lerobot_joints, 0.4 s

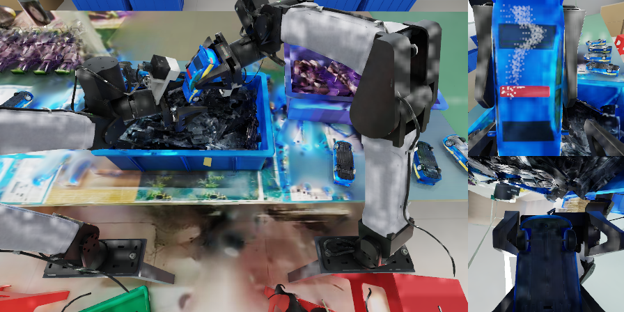R joints 31 122 112 -49 -74 109, 327 74 246, -36 90 -23, -89 -41 -22, 49. L joints -17 82 34 38 48 19, 325 84 196, 41 -90 -14, -90 -38 -21, 92. Camera -84 0 556, 54 -2 -84, -1 -100 1
{"right_j1.pos": 30.8, "right_j2.pos": 122.3, "right_j3.pos": 112.0, "right_j4.pos": -48.6, "right_j5.pos": -73.5, "right_j6.pos": 108.5, "right_grip.pos": 54, "left_j1.pos": -17.2, "left_j2.pos": 82.2, "left_j3.pos": 34.3, "left_j4.pos": 37.9, "left_j5.pos": 47.8, "left_j6.pos": 19.5, "left_grip.pos": 100}

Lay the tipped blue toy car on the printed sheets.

{"right_j1.pos": 30.8, "right_j2.pos": 122.7, "right_j3.pos": 112.0, "right_j4.pos": -48.2, "right_j5.pos": -73.7, "right_j6.pos": 108.7, "right_grip.pos": 7, "left_j1.pos": -17.1, "left_j2.pos": 82.4, "left_j3.pos": 35.1, "left_j4.pos": 38.0, "left_j5.pos": 46.0, "left_j6.pos": 19.2, "left_grip.pos": 100}
